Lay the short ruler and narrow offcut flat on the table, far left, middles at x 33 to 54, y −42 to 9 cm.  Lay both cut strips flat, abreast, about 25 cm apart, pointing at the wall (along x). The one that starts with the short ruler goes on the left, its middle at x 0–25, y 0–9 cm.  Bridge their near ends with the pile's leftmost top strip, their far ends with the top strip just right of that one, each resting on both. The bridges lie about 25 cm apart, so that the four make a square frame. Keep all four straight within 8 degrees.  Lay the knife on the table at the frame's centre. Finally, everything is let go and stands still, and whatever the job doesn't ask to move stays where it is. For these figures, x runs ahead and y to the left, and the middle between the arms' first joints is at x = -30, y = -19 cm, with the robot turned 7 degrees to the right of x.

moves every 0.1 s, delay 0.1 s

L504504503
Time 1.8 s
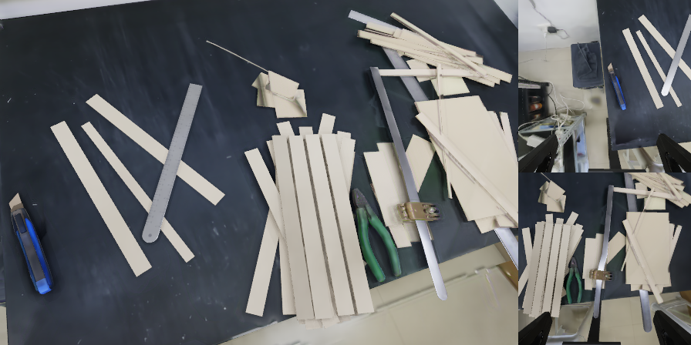C563 R596576305490589545598500522094 L425576270490588546598500522095

L507507506499501500500
L517517513497503499493
L524523520496504499493
L534535530493506499489
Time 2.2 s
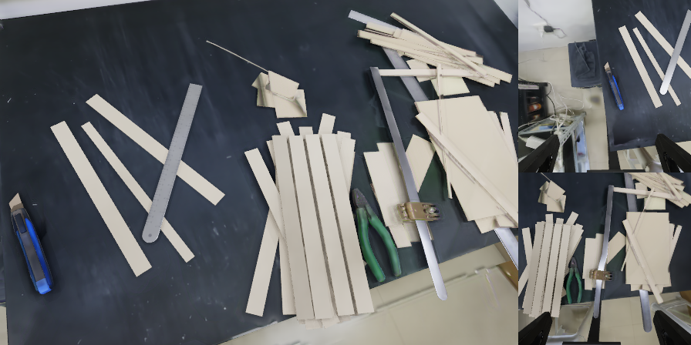C563 R596576305490589545598500522094 L428580272492589545598500519090

L539543537492506499493
L542547541492506499488
L543548543492505500491
L543547544493505500488
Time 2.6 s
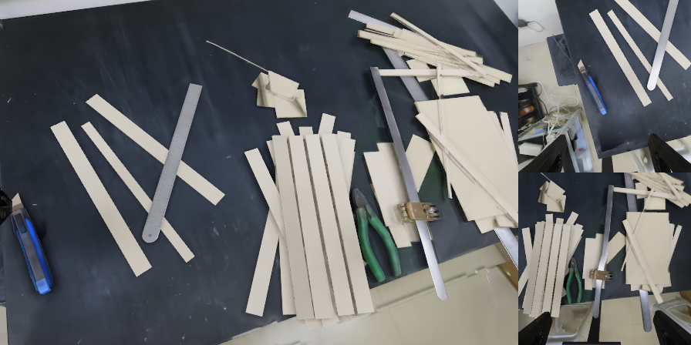C563 R596576305490589545598500522094 L443594283499594535600499506076

L544547545493505500492
L545548544493505500488
L546546544493505501492
L546543546495506501488
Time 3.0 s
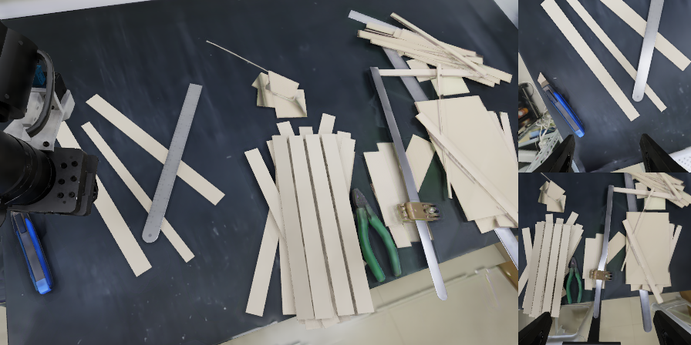C563 R596576305490589545598500522094 L457610294501597524600499498063

L545542546496506501492
L541547540496506501490
L537552535495505501494
L527548525496504501495
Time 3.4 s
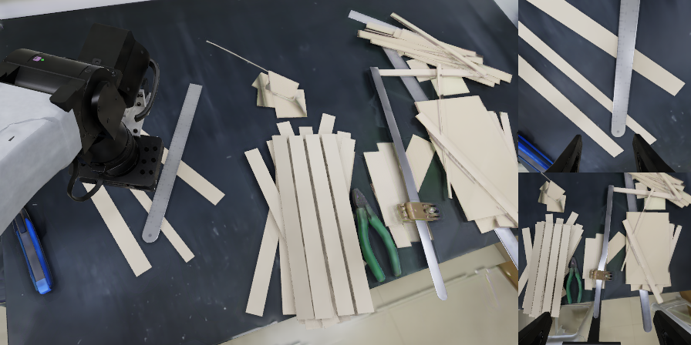C563 R596576305490589545598500522094 L472627308502599516599499489050

L519541519497502501500
L510527511
L506516509
L504508506
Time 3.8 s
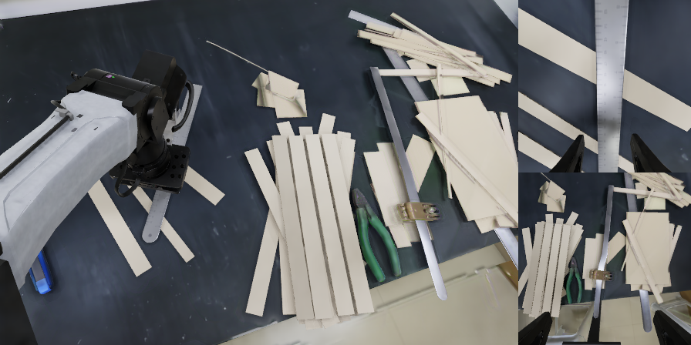C563 R596576305490589545598500522094 L479644313502599511599500485045

L503508503
L502508500
L501508497
L501508495497500501500
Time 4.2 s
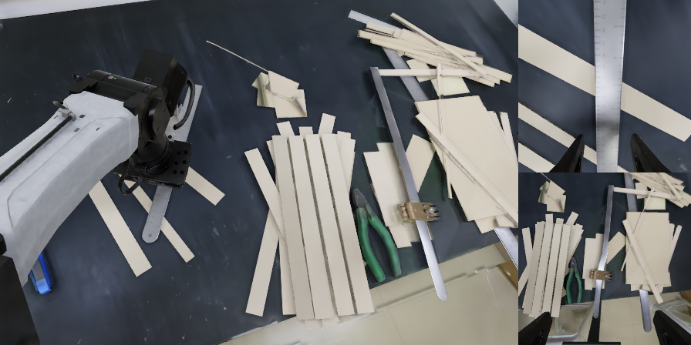C563 R596576305490589545598500522094 L480644316503599514599499485045

L500508495497500501500
L500508495497500501500
L500508494496500501500
L500508494496500501500
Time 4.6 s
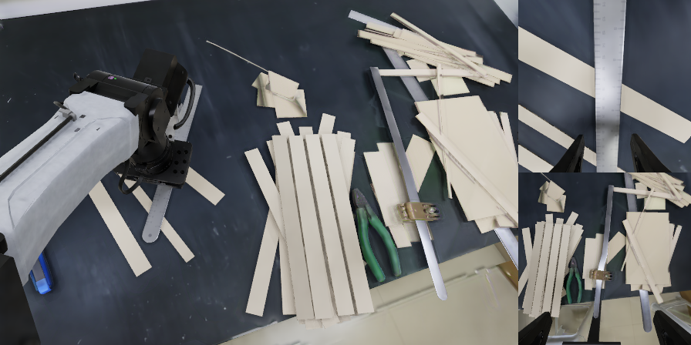C563 R596576305490589545598500522094 L480644316503599515599499485045

L500506494497500501500
L500502496
L499499497
L499499498
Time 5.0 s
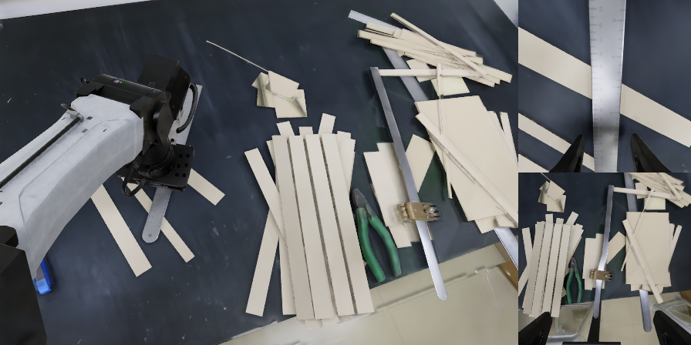C563 R596576305490589545598500522094 L480646316502599513599499485045

L499499498
hold
hold
L499498500
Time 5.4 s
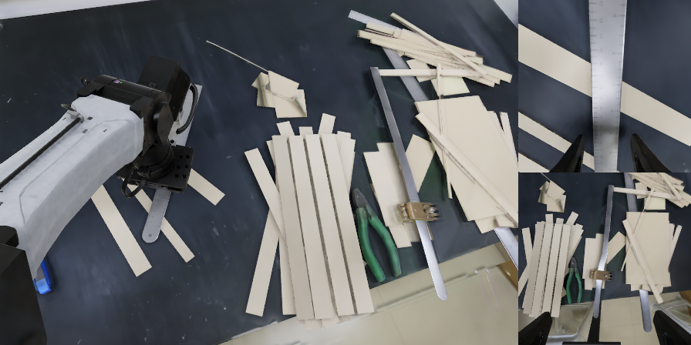C563 R596576305490589545598500522094 L480646315502599512599500485045

L499498501
L500498501
L500498501
L500498501
L500498501
L500498501
L500498501
L500498501
L500498501
L500498501
L500500501500500500491
L500502500499500500491
L500504500499500500495
L500506500
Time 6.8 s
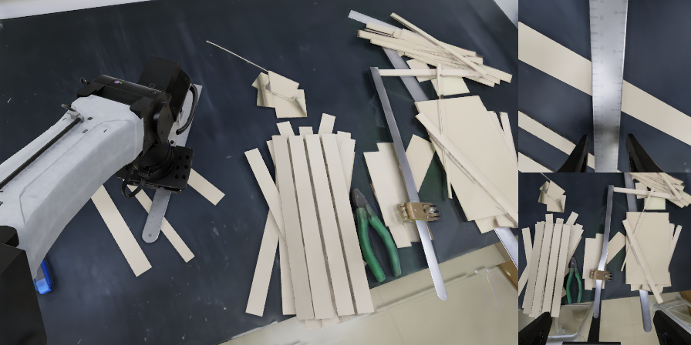C563 R596576305490589545598500522094 L480646315502599511599500485037

L500507500498500500500
L500508500
L500510499
L500511500
L499512499498500501500
L499513499
L499514499497500501500
L499516498497500501500
L500517498496500501500
L500516498497500501500
L500515498497500501500
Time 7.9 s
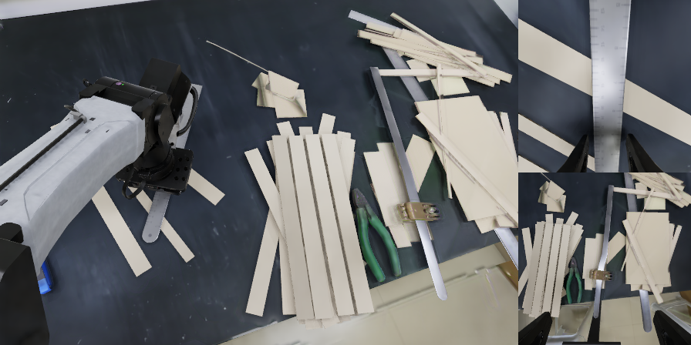C563 R596576305490589545598500522094 L480648314501600510599500485037

L500514498497500501500
L500514498497500500500
L500515498497500501500
L500515498497500501500
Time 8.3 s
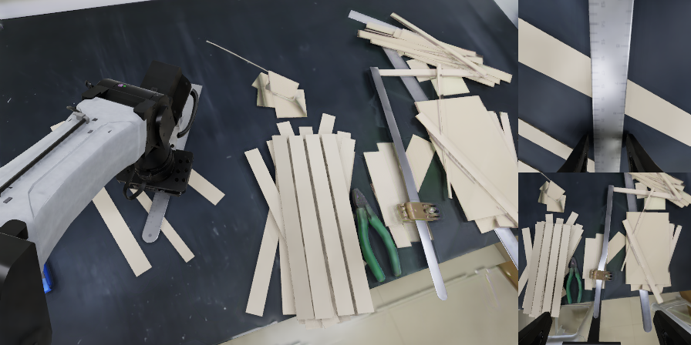C563 R596576305490589545598500522094 L480649314501600509599500485037

L500516498497500501500
L500500500500500500500
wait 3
L500501500500500500479
L500501500500500500479
L500501500500500500489
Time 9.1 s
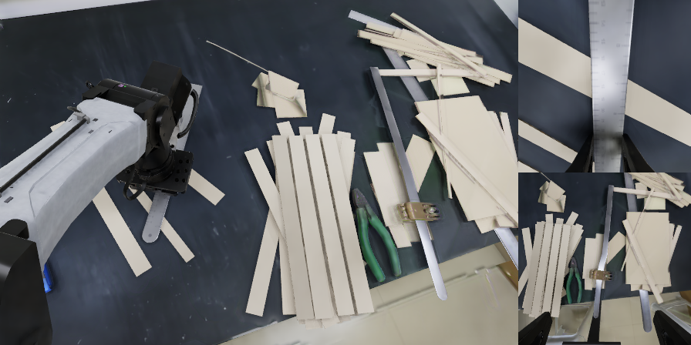C563 R596576305490589545598500522094 L480649314501600509599501485027

L500501500500500500491
L500501500500500500491
L500501500500500500491
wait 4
L500495500
L500490500
L499475501
L498460502
L480456516501506506490
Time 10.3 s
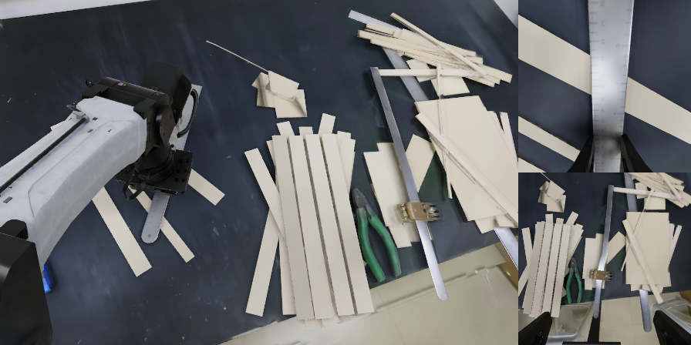C563 R596576305490589545598500522094 L479648313500600508599501485026

L462460530503511511490
L444475540504517516490
L429496541502519521490
L424509539500522523490
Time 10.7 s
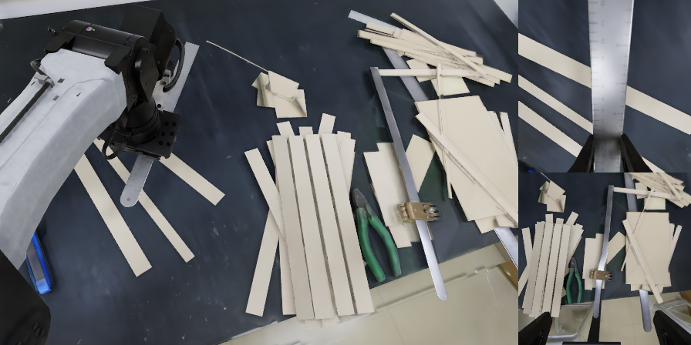C563 R596576305490589545598500522094 L471634325494598517597510477026

L427509542502524523490
L431502547506525522490
L432496552509526522490
L434495556512525520490
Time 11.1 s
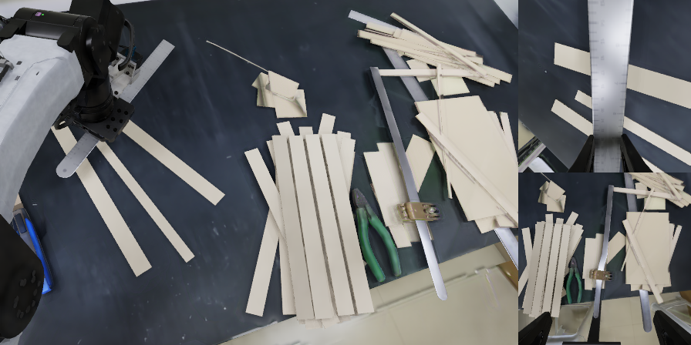C563 R596576305490589545598500522094 L448638336478595520586529458026

L436497558513524519490
L451507548511519515490
L466515539510515511490
L484516528507510507490
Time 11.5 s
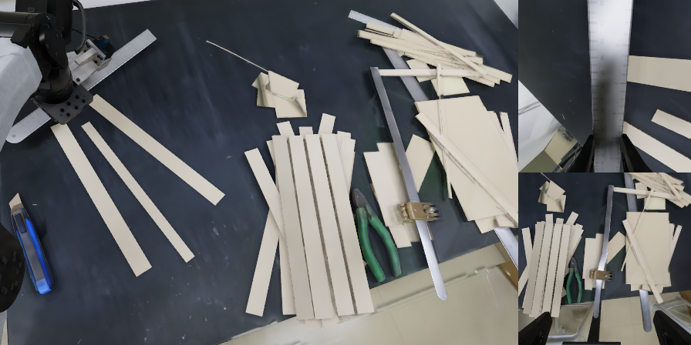C563 R596576305490589545598500522094 L429640348469589533571545446026

L493516521506507504490
L498512517505504503490
L499510513504503502490
L499507511504502501490
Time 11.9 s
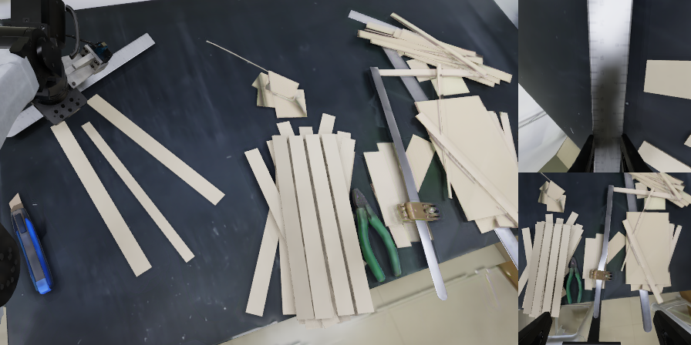C563 R596576305490589545598500522094 L426643352467587537566549443026

L499506509503501501490
L499505508
L499503508
L499503508
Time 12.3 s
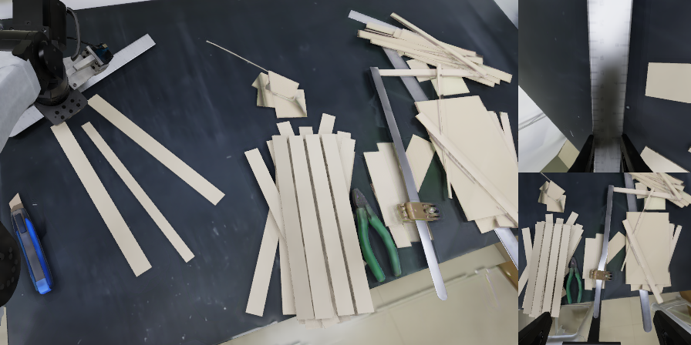C563 R596576305490589545598500522094 L426644352467587538566550443026

L499503508
L500503507502501500514
L500501506502501500512
L500498504502501500509
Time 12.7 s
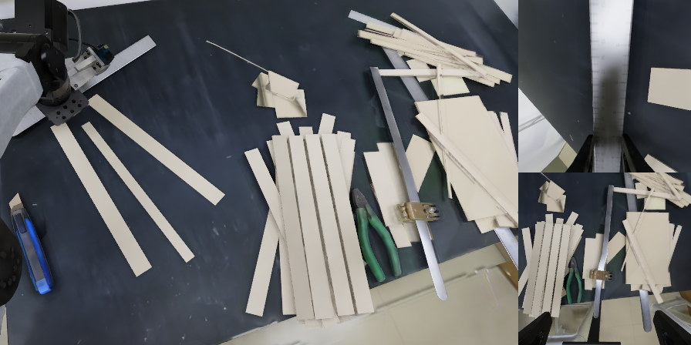C563 R596576305490589545598500522094 L426646353467586539565551443032

L500496503
L500497501
hold
hold
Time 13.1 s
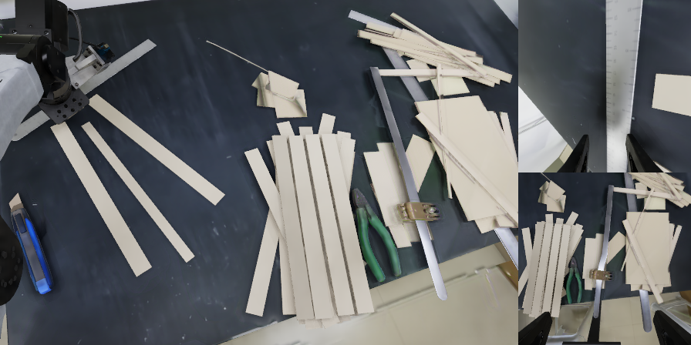C563 R596576305490589545598500522094 L426646355467585540565552444037

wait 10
L500494499
L501488498
L508479491499495498500
L514470485498490497500
L529471471498480494500
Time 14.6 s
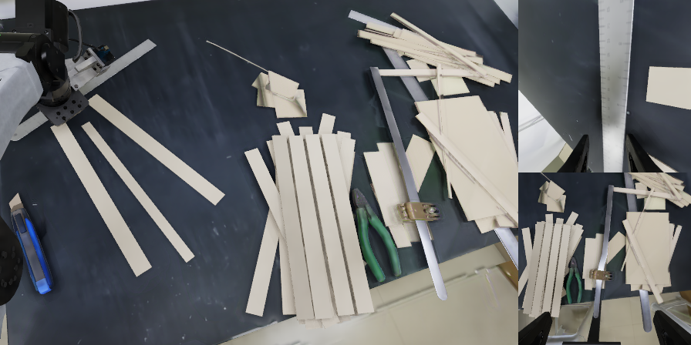C563 R596576305490589545598500522094 L427645353467587537566549443037

L542477458497473491500
L550486445495466489500
L550491439494462488500
L547493437495459487500
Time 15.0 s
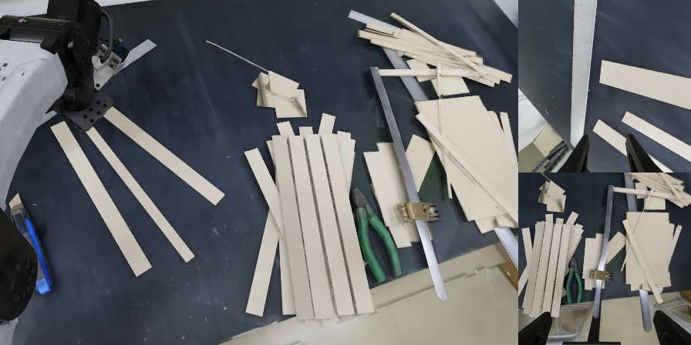C563 R596576305490589545598500522094 L441640342468591527581541457037

L544495435496457487500
L545494435498456486500
L548492437500456485500
L551491439503457485500
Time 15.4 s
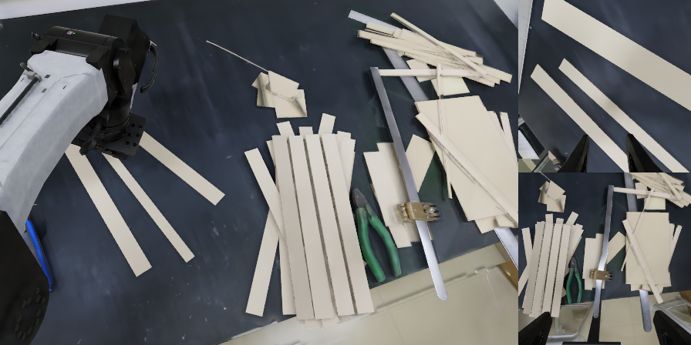C563 R596576305490589545598500522094 L456640324473596510595528488037

L552492441504457485500
L553493443506457485500
L553495448508456485500
L551499451509457486500
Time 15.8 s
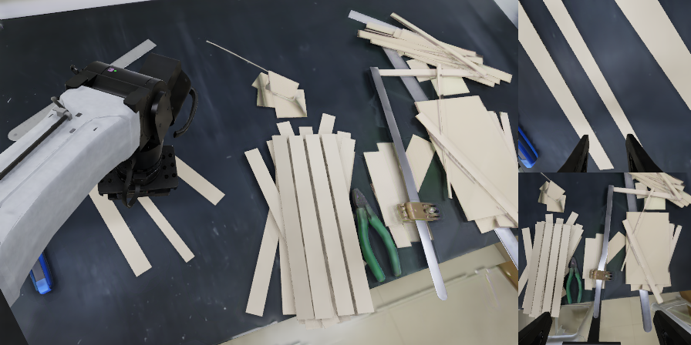C563 R596576305490589545598500522094 L473638304483598503596516525037

L549502455510458486500
L537511469509466490500
L525519482508474492500
L512520496506482495500
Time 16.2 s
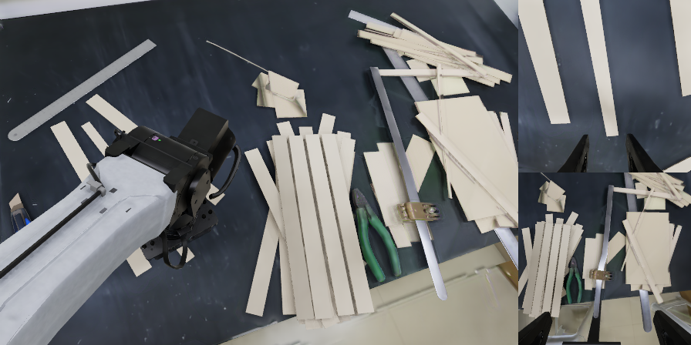C563 R596576305490589545598500522094 L488640289492599506584503555037

L504518500504488497500
L501510503503493499500
L500508501502496500500
L498507498500497501500
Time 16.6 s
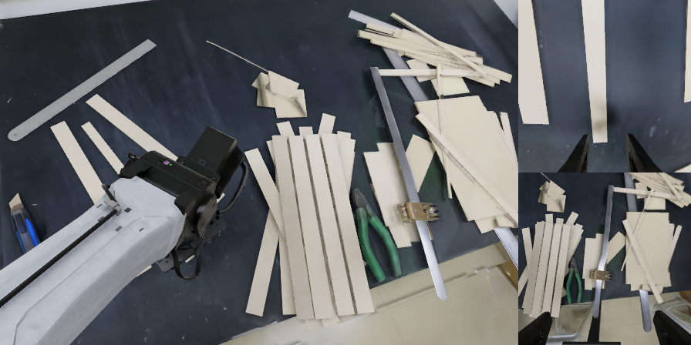C563 R596576305490589545598500522094 L491644289495599510577497563037

L496507496499498501500
L495506496499498502500
L495506495498498502500
L495505494498498502500
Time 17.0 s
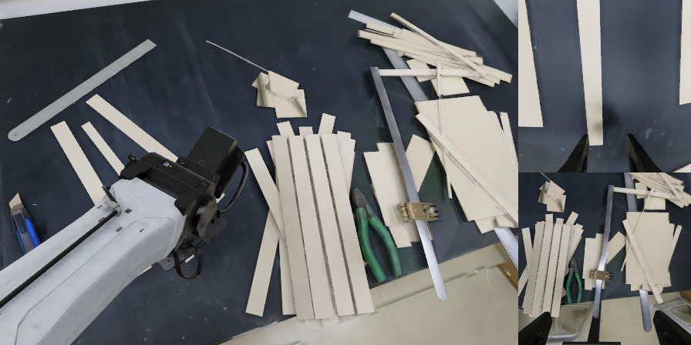C563 R596576305490589545598500522094 L491645289496599511577496564037

L495505494498498502500
L495505495498499502500
L497503497
L497502498
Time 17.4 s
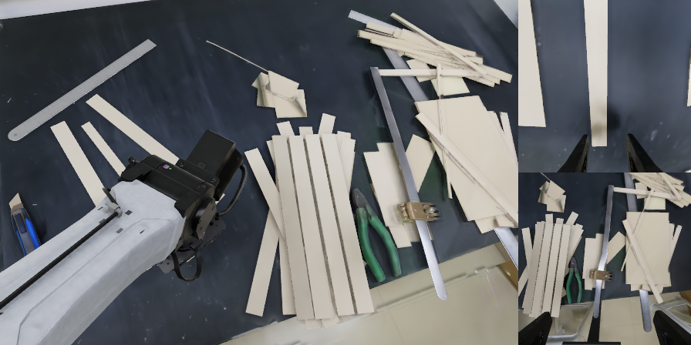C563 R596576305490589545598500522094 L491646288495599510576497565037

L498501498
L498501498
L498501499
L498501499
L498501499
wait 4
L500502499
L499505499499500501500
L499506499
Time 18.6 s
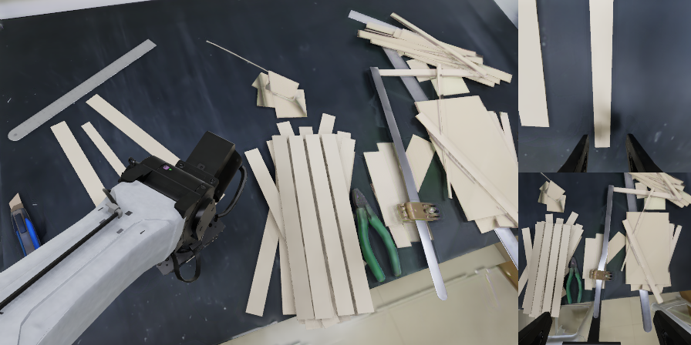C563 R596576305490589545598500522094 L490646288494599509576498565037

L500507500498500501500
L500508499
L500508499
L500506500498500501500
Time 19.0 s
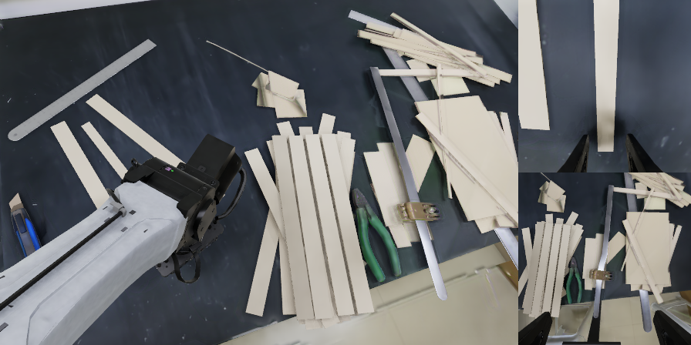C563 R596576305490589545598500522094 L490648287493599508576500565037

L500506500
L501506500
L501505501
L500500500
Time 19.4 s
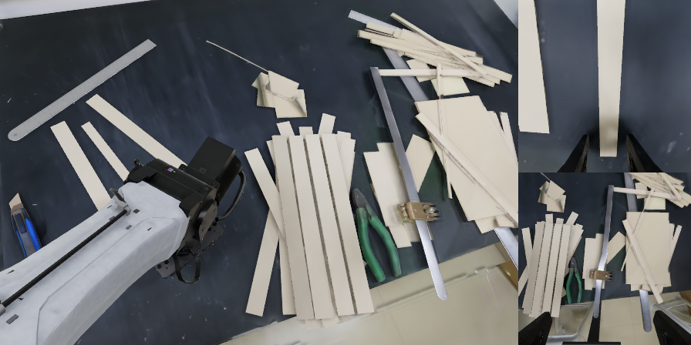C563 R596576305490589545598500522094 L489649287492599506576502565037

hold
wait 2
L500500500500500500473
L500500500500500500473
L500500500500500500485
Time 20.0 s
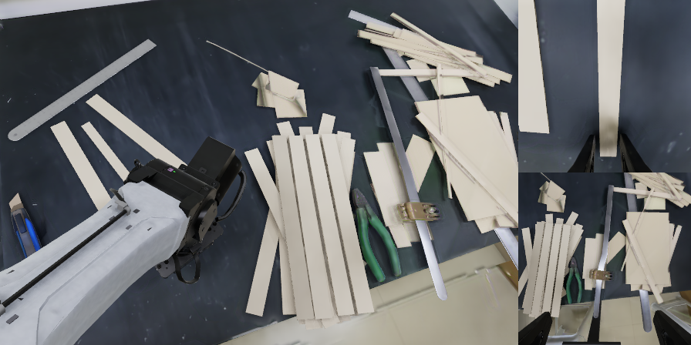C563 R596576305490589545598500522094 L489649287492599506576502565020

L500500500500500500495
L500500500500500500495
L500500500500500500495
L500500500500500500505
L500500500
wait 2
L501495500
L501490500
L500475501
L500460503
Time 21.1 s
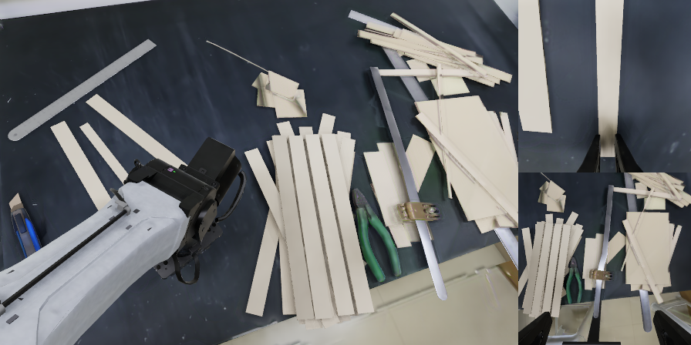C563 R596576305490589545598500522094 L489649286491599505576503565015

L485455518500509501500
L470455530499518503500
L451467541497527506500
L439482545494533509500
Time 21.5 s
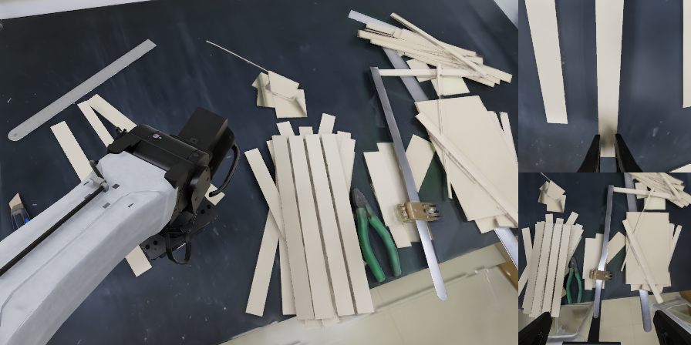C563 R596576305490589545598500522094 L484638292491599506580504560015

L437497544492538513500
L438503543491541514500
L440500545494543514500
L440495550496543513500
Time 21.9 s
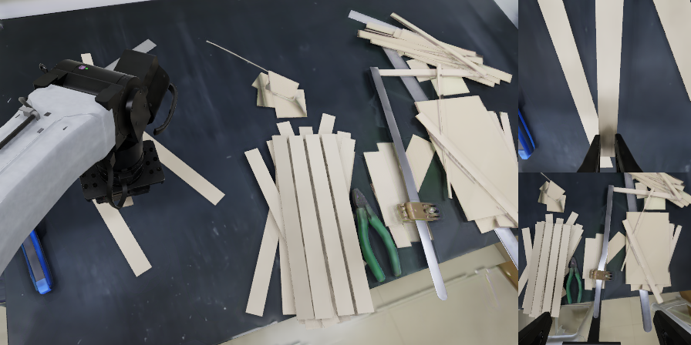C563 R596576305490589545598500522094 L464637307482598503593516533015

L439494552498543514500
L438495554499542514500
L438497554501542514500
L439497558503542514500
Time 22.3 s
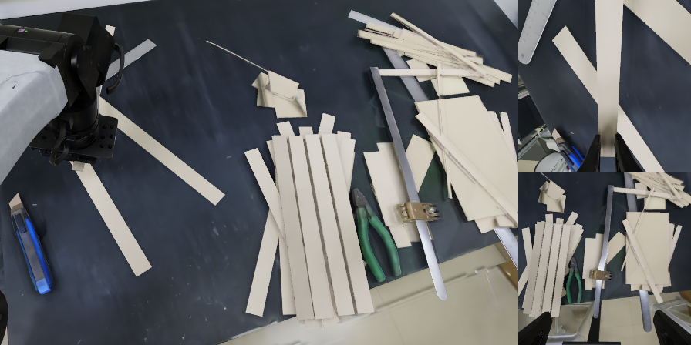C563 R596576305490589545598500522094 L444637321473596508596528496015

L439496562505542513500
L440494566508542513500
L443496565509541512500
L446498563510540511500
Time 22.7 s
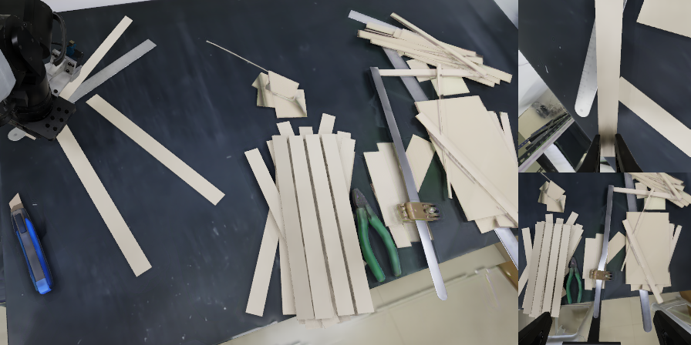C563 R596576305490589545598500522094 L424638336468592520585538463015

L464506553509531508500
L479514542508524505500
L495515530507516502500
L503511526507511500500
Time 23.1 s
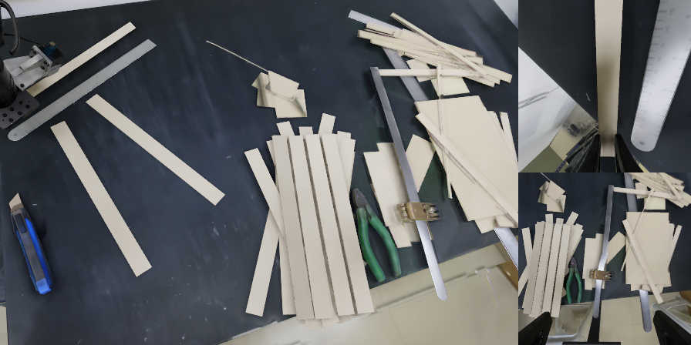C563 R596576305490589545598500522094 L409643346467589530570545444015

L505506522508507499500
L504506518506505499500
L504506515506504499500
L504504514505503498500
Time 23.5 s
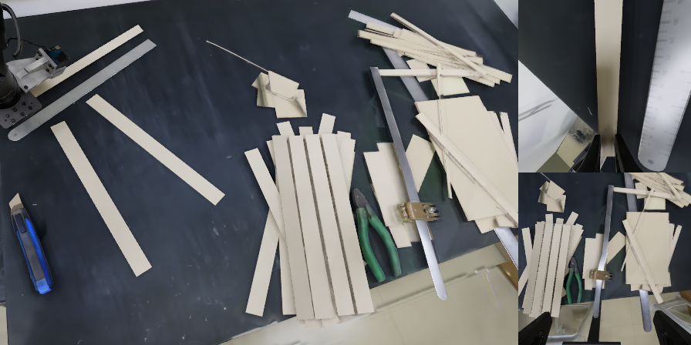C563 R596576305490589545598500522094 L409645348467588534567547442015

L504503512505503498500
L504501512504503498500
L504502511504503499500
L504501511504503499500
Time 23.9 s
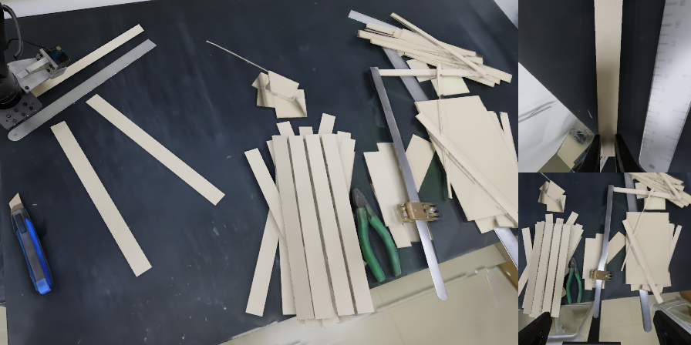C563 R596576305490589545598500522094 L409645349468588535566547442015

L504500511504502499514
L503500508503502499513
L503499506503501499509
L502496505
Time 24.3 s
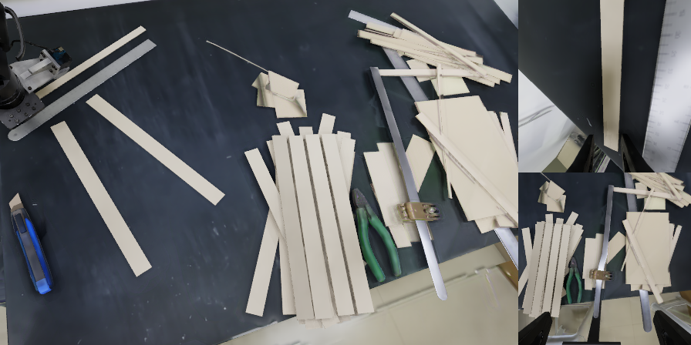C563 R596576305490589545598500522094 L410647351469588537566547442027

L501495503
L501497501
L500497500
L500498499
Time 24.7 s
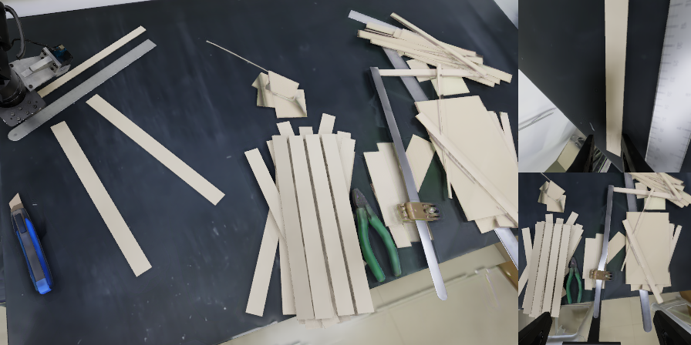C563 R596576305490589545598500522094 L410647352470587538566548442027

L500497499
L500498499
L500498499
L500498499
L500498499
L500498499
L500498499
L500498499
L500498499
L500498499
L499497499
L499497500
L499496500
L499496500
L499496500
L499496500
L499496500
L500497500
L500497500
L500497500
L500497500
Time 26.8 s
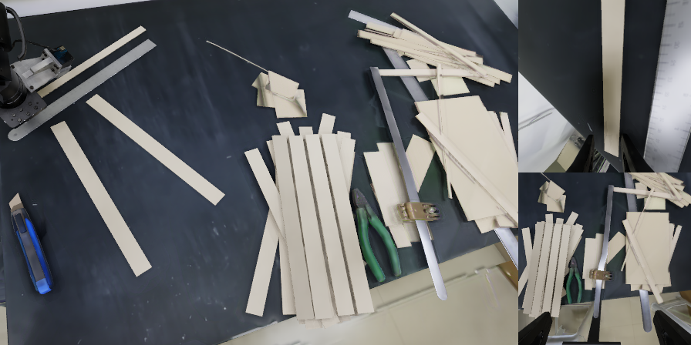C563 R596576305490589545598500522094 L410647352470587538566548442027

L500498500
hold
hold
hold
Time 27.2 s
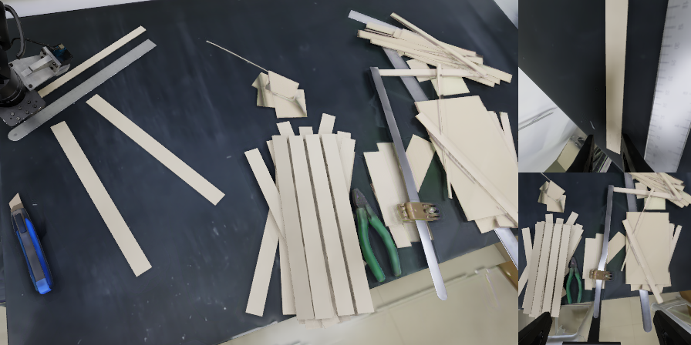C563 R596576305490589545598500522094 L410646352470587539566548442027

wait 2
L500495500
L500489499
L504480487498494498500
L507470478498488496500
L513471462497478492505
L519480448496470488505
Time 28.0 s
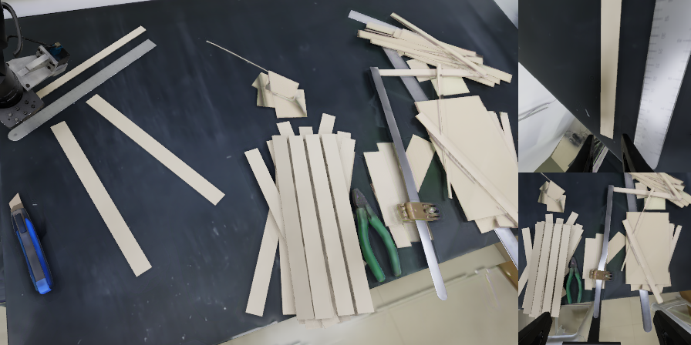C563 R596576305490589545598500522094 L411642347470589535571545445028

L522495436494464485507
L522505433494461484505
L521508433496459483506
L522506435498459482500
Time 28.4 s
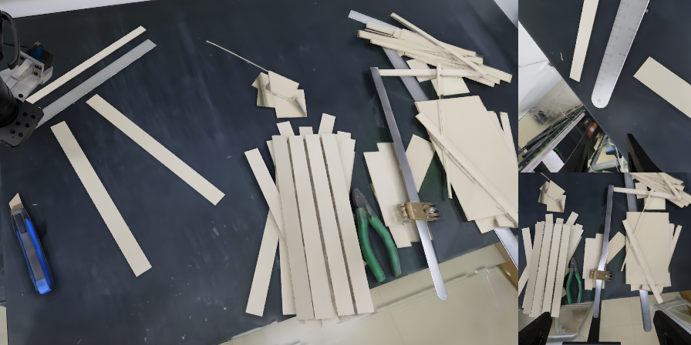C563 R596576305490589545598500522094 L418637328473594520590532470036

L524502437502458482506
L525500440504458482500
L524500442507458482506
L523501447509459483500
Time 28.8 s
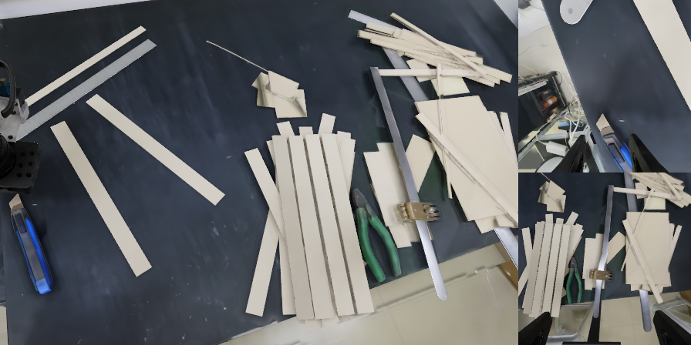C563 R596576305490589545598500522094 L426637305483598510598517508043

L519506458509465485500
L516510469509470488500
L509515485507478492500
L504518494505485494500
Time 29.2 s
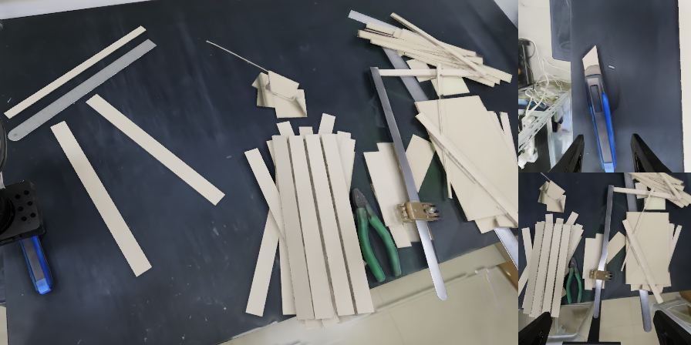C563 R596576305490589545598500522094 L433637288492599513591502540046

L500515503503491497500
L498512505502495498500
L497508505501497499500
L497507502
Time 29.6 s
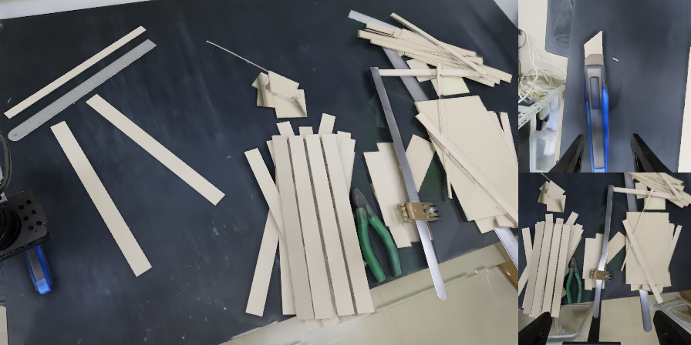C563 R596576305490589545598500522094 L434640287493598516587498549046

L497508500
L498508499
L498508498
L498508498
